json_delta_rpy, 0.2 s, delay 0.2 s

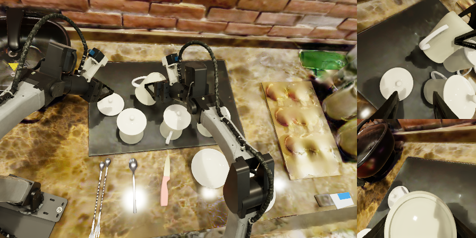R 454 69 154, 33 76 -56, 72 -59 -37, 78. L 372 217 161, 53 -53 -67, -40 -85 35, 47. Camera 1 14 862, 45 -7 -89, 25 -95 20

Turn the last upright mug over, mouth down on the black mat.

{"right": {"position": {"x": 6.2, "y": 5.1, "z": -18.7}, "rotation": {"roll": -4.9, "pitch": -2.9, "yaw": 2.4}, "grip": 0.39}, "left": {"position": {"x": 6.7, "y": 2.0, "z": -17.9}, "rotation": {"roll": 4.6, "pitch": -2.5, "yaw": -2.5}, "grip": 0.52}}
